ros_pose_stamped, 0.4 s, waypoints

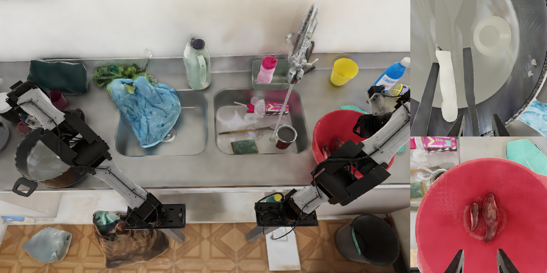R 215 -445 363, 36 0 -93, -2 -100 -1, 37. L 268 545 273, 2 7 -100, 98 -19 1, 31. Camera -152 44 1037, 47 1 -89, -2 -100 -2
right_pose: {position: {x: 0.2151, y: -0.4451, z: 0.3629}, orientation: {x: -0.983, y: 0.013, z: -0.182, w: 0.003}}
right_gripper: {position: 0.0367}
left_pose: {position: {x: 0.2676, y: 0.5452, z: 0.2728}, orientation: {x: -0.769, y: -0.638, z: -0.030, w: 0.021}}
left_gripper: {position: 0.0315}

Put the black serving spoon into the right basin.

right_pose: {position: {x: 0.2151, y: -0.4450, z: 0.3627}, orientation: {x: -0.983, y: 0.012, z: -0.183, w: 0.003}}
right_gripper: {position: 0.0365}
left_pose: {position: {x: 0.2623, y: 0.5652, z: 0.2711}, orientation: {x: -0.741, y: -0.670, z: -0.030, w: 0.032}}
left_gripper: {position: 0.0321}
